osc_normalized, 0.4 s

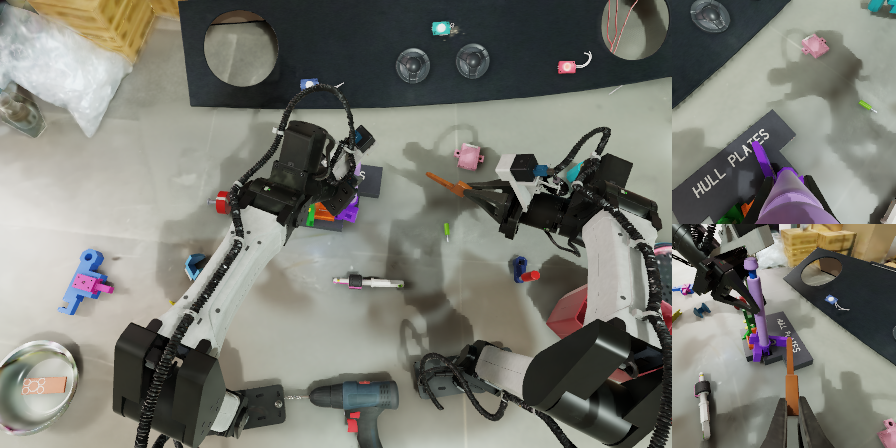R 304 -252 228, 57 75 -34, 79 -61 -2, 8. L 380 -59 183, 36 -63 -69, -86 -51 1, 22. Camera 87 17 829, 30 -5 -95, -15 -99 0

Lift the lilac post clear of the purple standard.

[0.000, 0.000, 0.000, 0.000, 0.000, 0.000, 1.00, -0.002, 0.001, 0.000, 0.000, 0.000, 0.000, 1.00]
